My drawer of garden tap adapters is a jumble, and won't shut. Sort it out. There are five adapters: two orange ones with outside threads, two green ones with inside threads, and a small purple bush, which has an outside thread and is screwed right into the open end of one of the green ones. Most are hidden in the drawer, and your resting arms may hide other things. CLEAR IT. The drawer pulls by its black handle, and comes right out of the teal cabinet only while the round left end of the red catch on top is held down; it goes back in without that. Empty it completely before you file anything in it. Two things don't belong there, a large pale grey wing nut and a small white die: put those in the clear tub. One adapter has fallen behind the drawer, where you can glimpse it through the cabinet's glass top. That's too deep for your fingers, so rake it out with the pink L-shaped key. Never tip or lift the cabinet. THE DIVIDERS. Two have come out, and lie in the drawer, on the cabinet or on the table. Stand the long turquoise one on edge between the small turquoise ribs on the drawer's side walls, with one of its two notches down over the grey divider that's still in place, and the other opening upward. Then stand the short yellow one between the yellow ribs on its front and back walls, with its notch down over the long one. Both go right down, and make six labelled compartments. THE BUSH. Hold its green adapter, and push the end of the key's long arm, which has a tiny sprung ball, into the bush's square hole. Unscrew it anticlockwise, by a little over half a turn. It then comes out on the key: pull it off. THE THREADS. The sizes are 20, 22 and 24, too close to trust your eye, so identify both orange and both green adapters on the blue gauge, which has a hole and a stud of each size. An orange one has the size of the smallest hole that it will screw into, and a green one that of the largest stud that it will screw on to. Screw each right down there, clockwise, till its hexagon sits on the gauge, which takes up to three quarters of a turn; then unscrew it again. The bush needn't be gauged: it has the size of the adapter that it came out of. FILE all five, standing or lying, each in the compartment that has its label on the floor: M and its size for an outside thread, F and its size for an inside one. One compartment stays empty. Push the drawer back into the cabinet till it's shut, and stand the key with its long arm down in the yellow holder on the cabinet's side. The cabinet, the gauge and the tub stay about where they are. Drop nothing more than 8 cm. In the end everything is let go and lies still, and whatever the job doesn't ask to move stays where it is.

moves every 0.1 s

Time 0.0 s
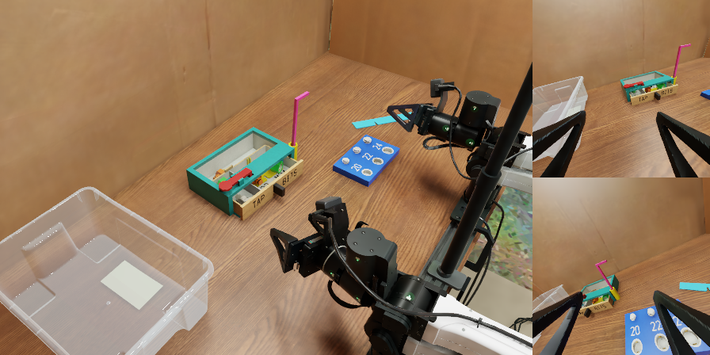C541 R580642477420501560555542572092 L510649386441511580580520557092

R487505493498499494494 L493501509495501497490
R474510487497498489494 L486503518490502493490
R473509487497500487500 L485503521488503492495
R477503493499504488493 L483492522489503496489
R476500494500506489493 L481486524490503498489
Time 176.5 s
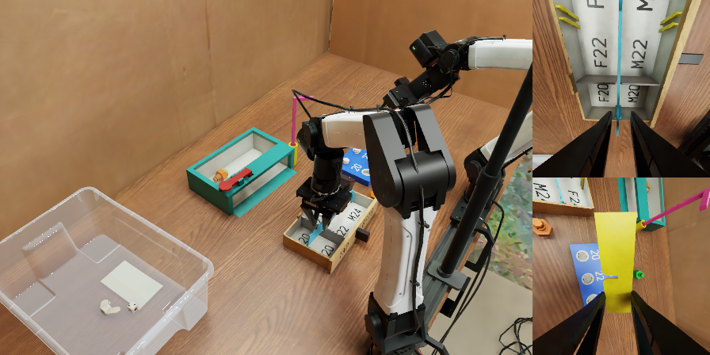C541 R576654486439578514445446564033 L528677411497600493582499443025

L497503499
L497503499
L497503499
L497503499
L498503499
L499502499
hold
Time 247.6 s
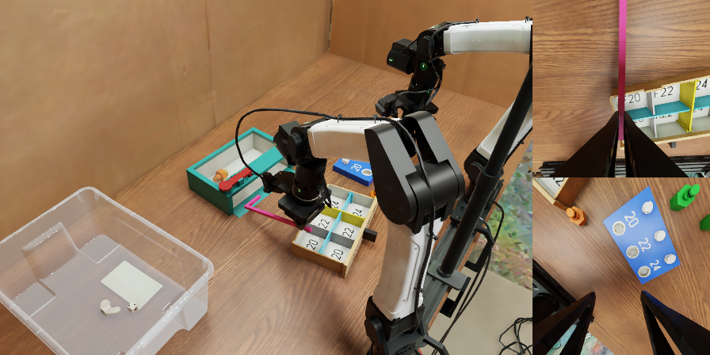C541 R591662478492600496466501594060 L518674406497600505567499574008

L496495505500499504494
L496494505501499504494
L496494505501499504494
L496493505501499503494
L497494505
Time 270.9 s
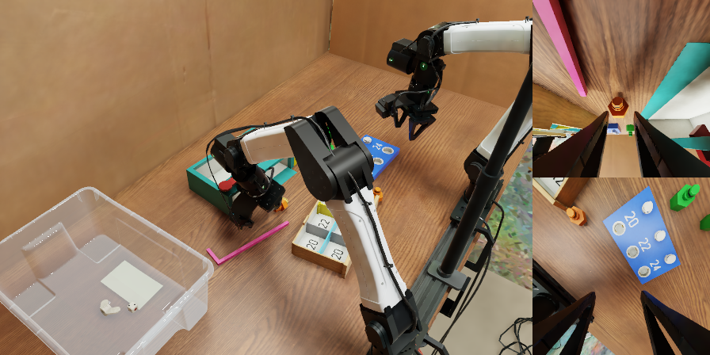C541 R591662478492600496466501594060 L505685437534586538428498569034

L509515496497500498500
L507514499497500498500
L507513499497500498500
L505512501
L503510503
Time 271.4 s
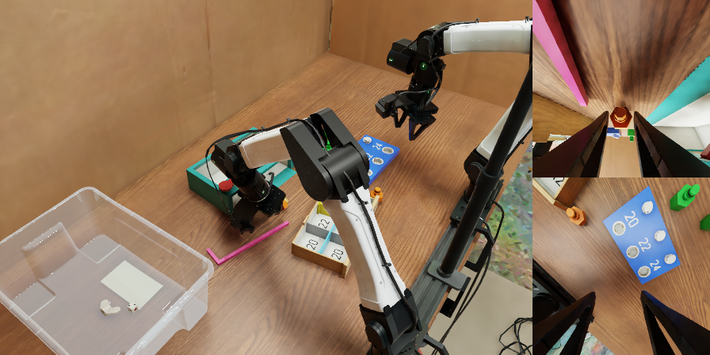C541 R591662478492600496466501594060 L506689436536586536428501569034

L503507504
L502505504
L502502504
L502501504
L502501504
L502501504
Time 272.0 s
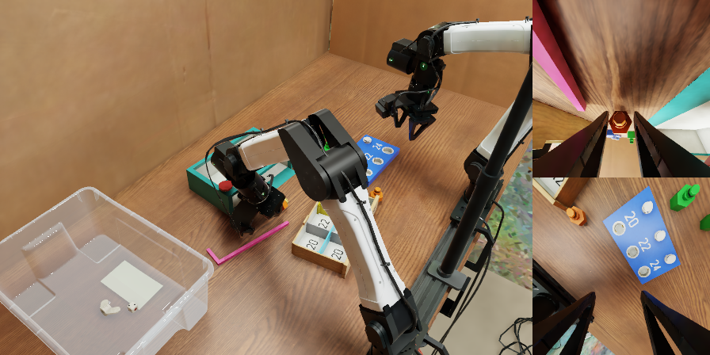C541 R591662478492600496466501594060 L506691437536586536428501569034

L503501503
L503501502
L502501501
hold
hold
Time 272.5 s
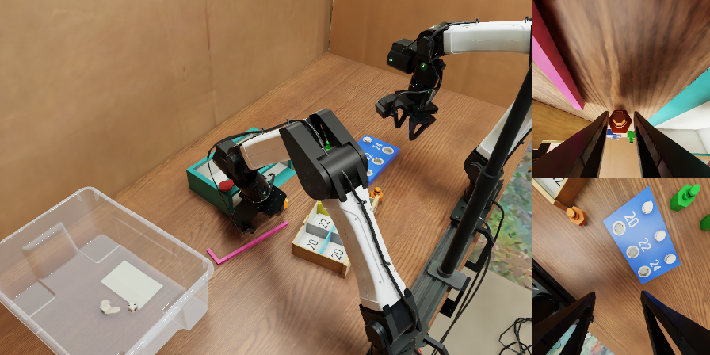C541 R591662478492600496466501594060 L507691437536586536428501569034

hold
L500500500500500500467
L500501500500500500467
L500501500500500500484
L500500500500500500484
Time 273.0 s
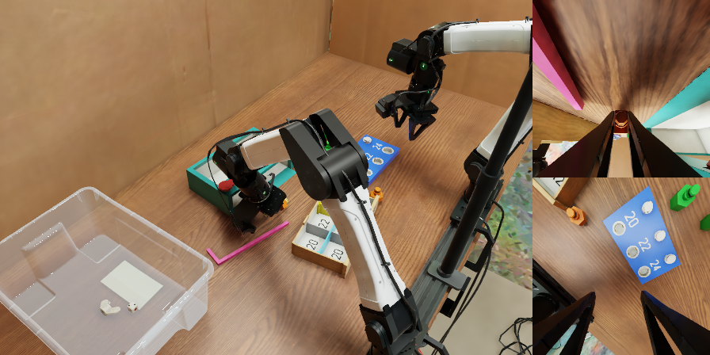C541 R591662478492600496466501594060 L507691438536586536427501569018

L500500499500500500484
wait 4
L499476502501501502490
L497451505502503503490
L498444508507507509490
L498445512515512516490
L502453509517516518490
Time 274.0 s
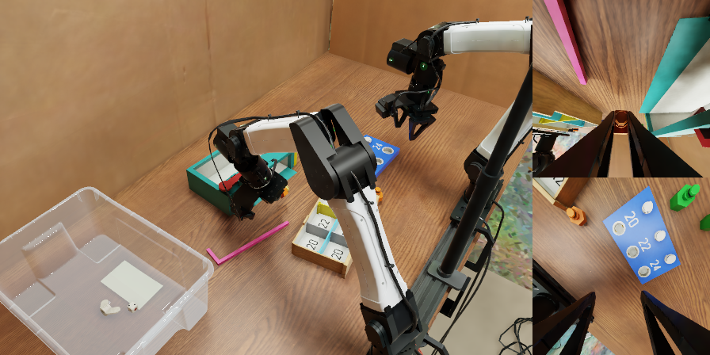C541 R591662478492600496466501594060 L507679440533586539432493573018

L505463504515518518490
L507474502512518518490
L508479503511518519490
L509481505510518520490
L509482506509518521490
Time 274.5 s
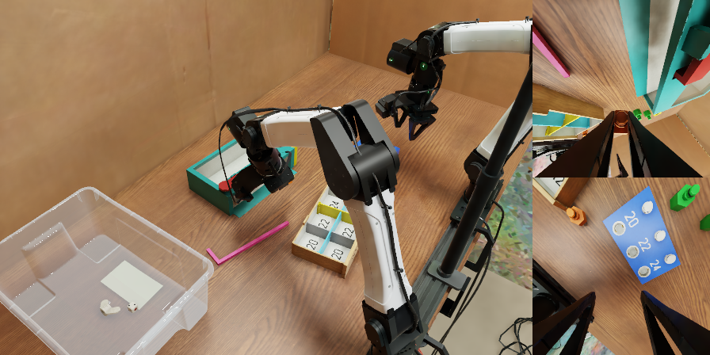C541 R591662478492600496466501594060 L509673443524585547452468582018

L510486508507518522490
L510490509506517523490
L510492509505517524490
L510492509505516524490
L508491509505516524490
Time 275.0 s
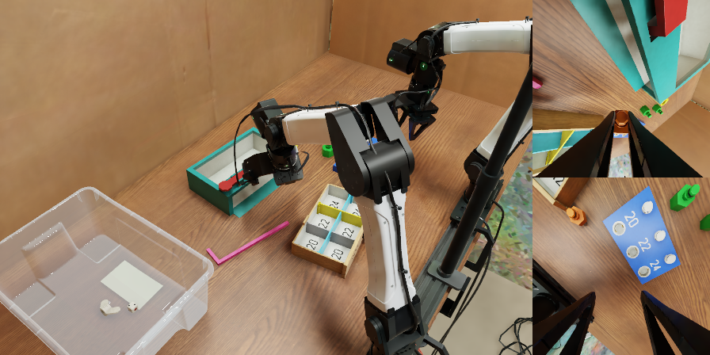C541 R591662478492600496466501594060 L514674450512586550481453586018

L508491509505516525490
L507491509504515525490
L507490509504515525490
L506489509504515525490
L506488509504515525490
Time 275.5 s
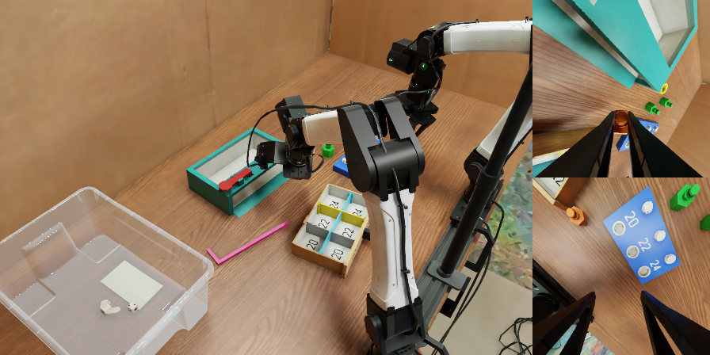C541 R591662478492600496466501594060 L519675457500584554512446583018

L506487509505515526490
L506487510505515526490
L506487509504515526490
L506487509504515526490
L505488509504515526490
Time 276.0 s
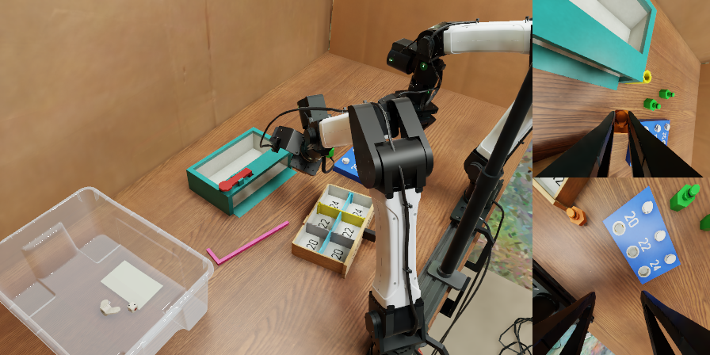C541 R591662478492600496466501594060 L523674464490578562540446574018

L506491509503515525490
L506493509502515525490
L506496509502515526490
L506500508501514526490
L507506507499514526490
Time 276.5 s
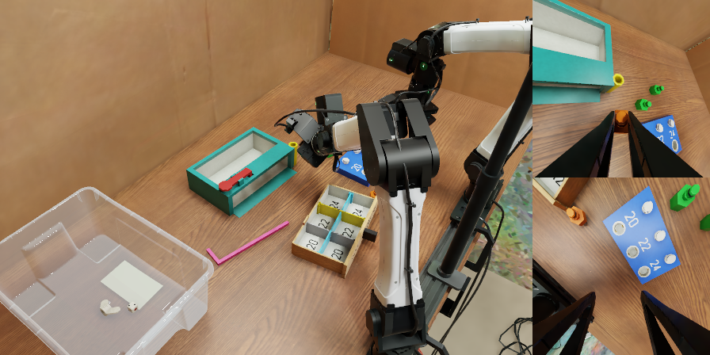C541 R591662478492600496466501594060 L528669472481566573569456557018

L507511507498513526490
L506512507497513526490
L506513506497513527490
L505512506497512527490
L504519504496511528490
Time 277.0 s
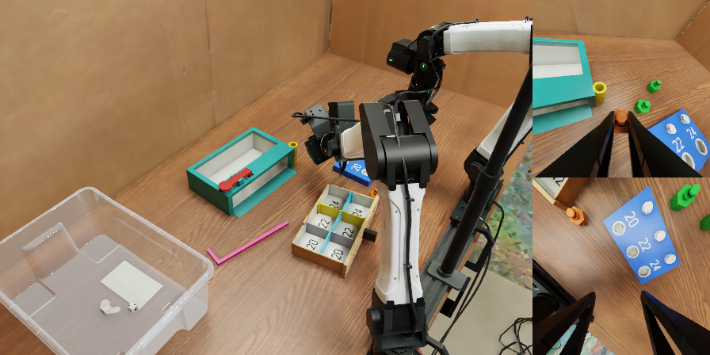C541 R591662478492600496466501594060 L532671479476556580588477542018

L503525503495509529490
L500523498494506522490
L498524494493503515490
L495519494496501509490
L496517495497500507490
